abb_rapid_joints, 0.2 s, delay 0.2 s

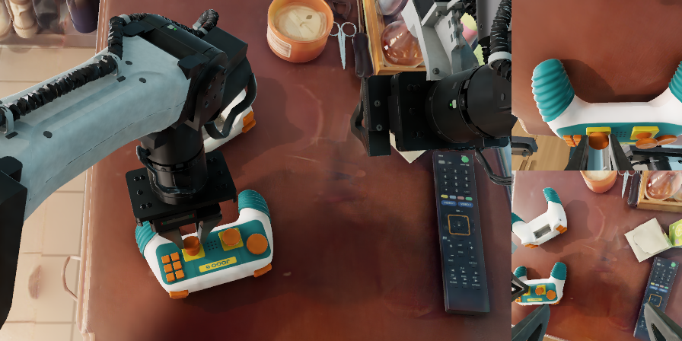R joints 2 76 73 -62 -11 -3, 302 -191 202, 40 20 -89, 15 -98 -15, 89. L joints -35 112 83 -72 14 -48, 237 18 64, -29 -9 -95, 25 -97 1, 19. Camera 3 0 703, 44 -8 -89, -4 -100 7
T_ROB_R: MoveAbsJ [1.5,75.8,72.7,-62.3,-10.8,-2.7], vmax, fine, tool0;
T_ROB_R: g_MoveTo 89.1;
T_ROB_L: MoveAbsJ [-34.8,111.9,83.0,-72.3,13.6,-47.9], vmax, fine, tool0;
T_ROB_L: g_MoveTo 18.8;

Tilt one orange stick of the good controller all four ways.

T_ROB_R: g_MoveTo 89.7;
T_ROB_L: MoveAbsJ [-34.9,112.5,83.0,-73.4,14.9,-48.1], vmax, fine, tool0;
T_ROB_L: g_MoveTo 13.2;
